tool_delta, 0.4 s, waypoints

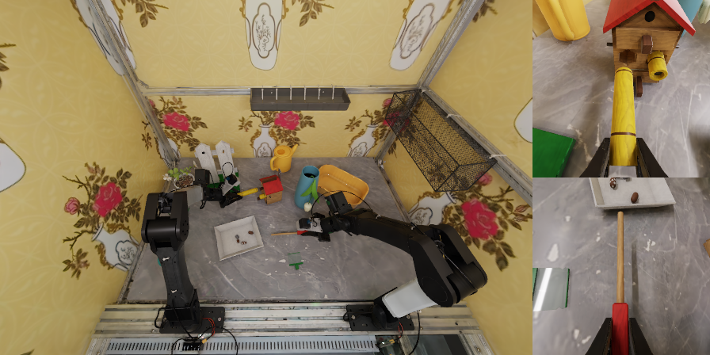R 144 740 338, -70 71 8, -7 -18 98, 14. L -132 747 520, 80 51 32, 37 0 -93, 21. Camera 802, -1 77 64, 100 1 0

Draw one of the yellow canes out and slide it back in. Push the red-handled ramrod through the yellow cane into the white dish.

R500499500501499500486 L500499505497502501479
